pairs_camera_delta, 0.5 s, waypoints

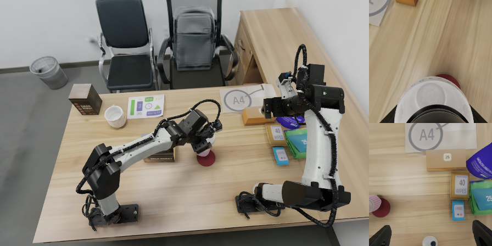R 339 -49 721, -3 5 100, 100 -6 4, 94. L 93 73 843, 55 19 82, 37 82 -44, 67. Camera 919, -2 -51 -86

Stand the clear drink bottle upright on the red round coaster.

R: position x=+0 y=+0 z=+0 | L: position x=+8 y=+21 z=-13 rotation rx=-1.0 ry=+3.5 rz=-3.0 grip=-40
